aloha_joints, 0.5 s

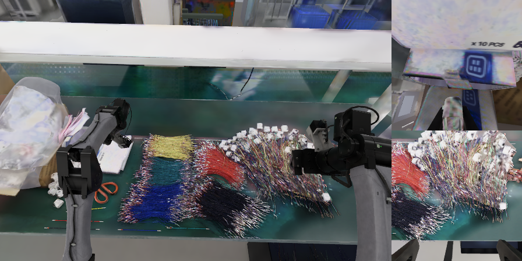R joints -13 76 98 -84 -5 -11, 276 -355 303, 46 -1 -89, -1 -100 1, 92. L joints -2 137 128 -67 -44 98, 513 412 124, 19 70 -69, -98 15 -12, 19. Camera -70 -17 820, 68 0 -74, 2 -100 2
[-0.033, 2.387, 2.227, -1.177, -0.777, 1.715, 0.21, -0.221, 1.334, 1.716, -1.466, -0.081, -0.189, 1.00]

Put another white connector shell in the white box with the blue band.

[0.067, 2.521, 2.338, -1.101, -0.820, 1.849, 0.17, -0.221, 1.334, 1.716, -1.466, -0.081, -0.189, 1.00]
